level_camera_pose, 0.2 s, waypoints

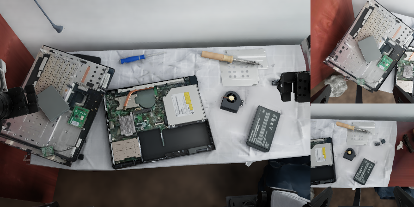R 354 659 308, -4 88 47, 100 1 7, 95. L -354 703 274, -8 91 41, 97 -2 24, 95. Camera 969, 0 93 36, 100 0 0
R588665327496588547600501507095 L411676318492591541597498524095

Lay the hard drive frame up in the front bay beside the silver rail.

L412691331485591538585493552095
